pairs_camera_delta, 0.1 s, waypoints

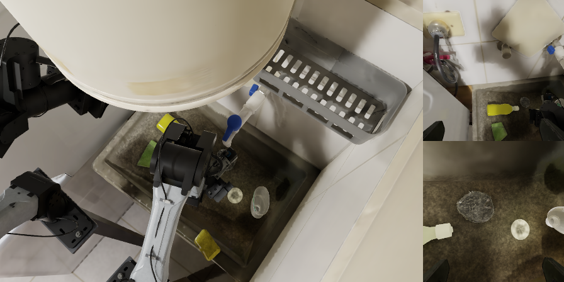R 18 100 1121, 39 -7 92, 68 70 -23, 92. L -212 -133 723, 56 -41 72, 74 64 -21, 92. Camera 1124, 0 -32 -95

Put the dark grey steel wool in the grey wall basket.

R: position x=+1 y=+0 z=+10 rotation rx=+0.2 ry=+1.8 rz=+7.3 grip=+1
